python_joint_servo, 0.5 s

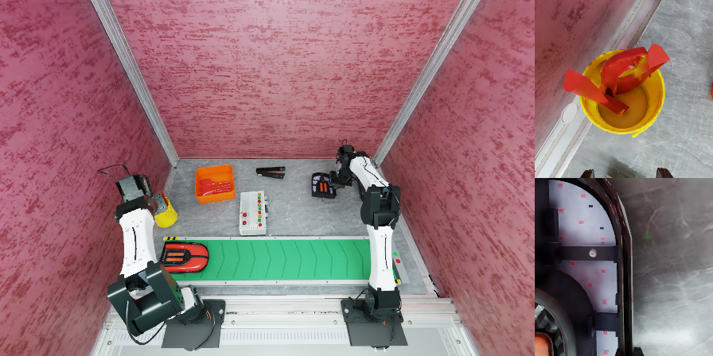R joints 2 143 128 -66 -4 10, 521 -278 48, 16 7 -98, -14 -99 -9, 3. L joints 29 76 65 -41 -1 0, 312 480 204, 53 31 -79, 50 -87 0, 36. Camera -120 67 892, 64 -1 -77, -1 -100 1
right.servo_j([0.033, 2.489, 2.238, -1.155, -0.077, 0.183])
right.gripper.move(0.003)
left.servo_j([0.504, 1.323, 1.128, -0.714, -0.016, -0.009])
left.gripper.move(0.036)

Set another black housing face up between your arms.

right.servo_j([0.027, 2.384, 2.228, -1.224, -0.084, 0.184])
right.gripper.move(0.000)
left.gripper.move(0.034)
